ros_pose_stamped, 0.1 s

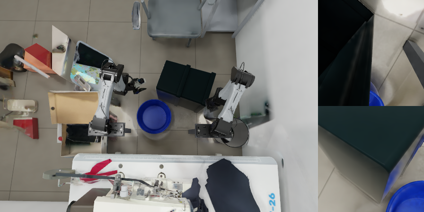R -341 -128 467, -25 78 -57, 95 32 1, 56. L -194 371 421, 0 -8 -100, 93 36 -2, 0. Camera 18 -6 1705, -16 0 -99, -2 100 0
right_pose: {position: {x: -0.3406, y: -0.1277, z: 0.4665}, orientation: {x: -0.516, y: -0.719, z: -0.276, w: 0.374}}
right_gripper: {position: 0.0556}
left_pose: {position: {x: -0.1937, y: 0.3706, z: 0.4214}, orientation: {x: 0.563, y: 0.825, z: -0.030, w: 0.024}}
left_gripper: {position: 0.0000}

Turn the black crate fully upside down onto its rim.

right_pose: {position: {x: -0.3406, y: -0.1275, z: 0.4668}, orientation: {x: -0.517, y: -0.719, z: -0.276, w: 0.375}}
right_gripper: {position: 0.0565}
left_pose: {position: {x: -0.1868, y: 0.3711, z: 0.4265}, orientation: {x: 0.482, y: 0.876, z: 0.006, w: 0.007}}
